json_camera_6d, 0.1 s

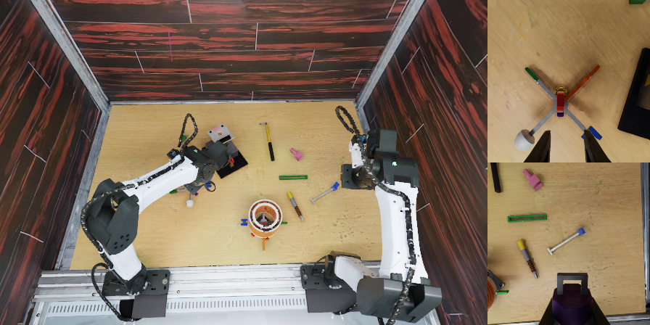R 310 49 794, 0 14 99, 100 3 0, 27. L -174 58 922, -33 16 93, 63 -70 34, 33. Camera 936, 1 -50 -86
{"right": {"position": [0.310, 0.049, 0.794], "rotation": [0.035, -0.990, 0.138, 0.999, 0.035, -0.003], "gripper": 0.027}, "left": {"position": [-0.174, 0.058, 0.922], "rotation": [-0.703, -0.700, -0.124, 0.632, -0.695, 0.342], "gripper": 0.033}}

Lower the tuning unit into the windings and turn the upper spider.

{"right": {"position": [0.310, 0.049, 0.794], "rotation": [0.035, -0.990, 0.138, 0.999, 0.035, -0.003], "gripper": 0.000}, "left": {"position": [-0.182, 0.065, 0.923], "rotation": [-0.668, -0.733, -0.131, 0.642, -0.656, 0.396], "gripper": 0.034}}
